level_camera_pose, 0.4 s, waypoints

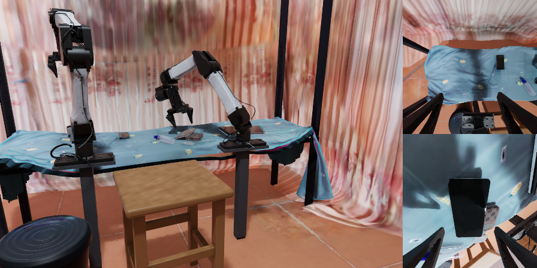R -93 304 1416, 30 95 -8, 93 -31 -20, 88. L -562 51 1233, -17 87 45, 94 2 33, 95. Camera 367, 0 25 97, 100 0 0
R477576604530595492593469480088 L359513558483587545594502533095

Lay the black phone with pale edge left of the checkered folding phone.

R480587605528596493593471480087
